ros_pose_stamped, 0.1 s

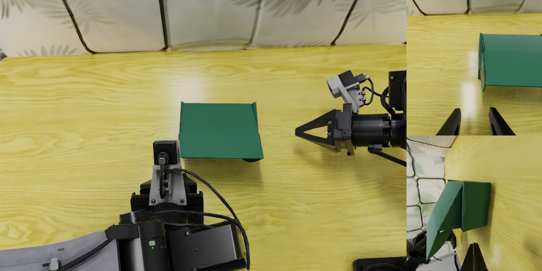R 261 -142 81, 25 86 -45, 3 -47 -88, 0. L 169 104 108, 79 -2 -62, -3 -100 0, 35. Camera 5 65 635, 42 -3 -91, -5 -100 1
right_pose: {position: {x: 0.2607, y: -0.1419, z: 0.0809}, orientation: {x: -0.849, y: 0.052, z: -0.113, w: 0.513}}
right_gripper: {position: 0.0000}
left_pose: {position: {x: 0.1689, y: 0.1036, z: 0.1082}, orientation: {x: 0.899, y: -0.012, z: 0.438, w: 0.005}}
left_gripper: {position: 0.0348}

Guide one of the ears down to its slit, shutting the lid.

right_pose: {position: {x: 0.2608, y: -0.1418, z: 0.0811}, orientation: {x: -0.849, y: 0.051, z: -0.113, w: 0.513}}
left_pose: {position: {x: 0.1692, y: 0.1017, z: 0.1223}, orientation: {x: 0.892, y: -0.015, z: 0.453, w: 0.011}}
left_gripper: {position: 0.0360}
